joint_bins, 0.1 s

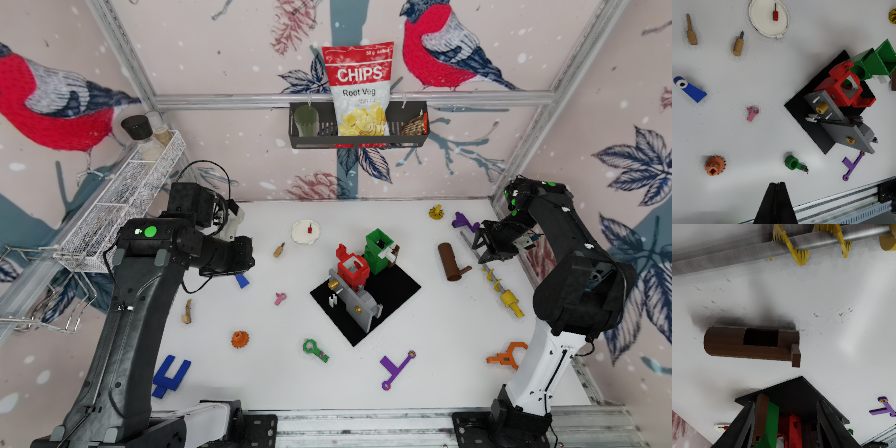R joints -12 119 112 -84 -15 75, 395 -349 134, 4 26 -96, -100 -4 -6, 45. L joints -2 77 94 -81 16 -7, 279 250 290, 40 -29 -87, -6 -95 29, 0. Camera -51 62 798, 65 0 -76, -1 -100 -1

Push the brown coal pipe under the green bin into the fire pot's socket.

128 129 127 129 128 129 127 129 128 128 128 129 129 0
